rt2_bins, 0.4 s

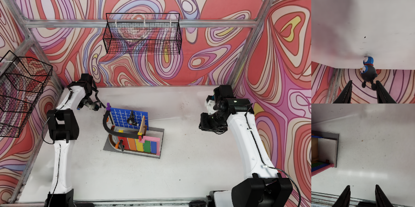R 281 -277 220, 29 18 -94, -2 -98 -19, 35. L 560 406 59, 23 59 -77, -96 27 -8, 35. Camera -120 -59 872, 64 -1 -77, -1 -100 0

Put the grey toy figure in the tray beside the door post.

0 128 128 128 128 128 128 147 128 128 128 128 127 129 195
